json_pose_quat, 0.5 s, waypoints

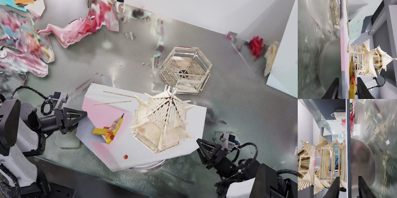R 299 -197 107, 49 87 -5, -1 -5 -100, 29. L 270 226 111, 57 -82 -3, -1 -5 100, 29. Camera -4 6 859, 49 2 -87, 26 -96 12
{"right": {"position": [0.299, -0.197, 0.107], "rotation": [0.667, -0.701, 0.180, -0.181], "gripper": 0.029}, "left": {"position": [0.270, 0.226, 0.111], "rotation": [0.660, 0.690, 0.200, 0.220], "gripper": 0.029}}

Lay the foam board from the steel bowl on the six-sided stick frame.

{"right": {"position": [0.296, -0.188, 0.107], "rotation": [0.669, -0.703, 0.169, -0.172], "gripper": 0.004}, "left": {"position": [0.269, 0.218, 0.107], "rotation": [0.663, 0.692, 0.203, 0.201], "gripper": 0.003}}
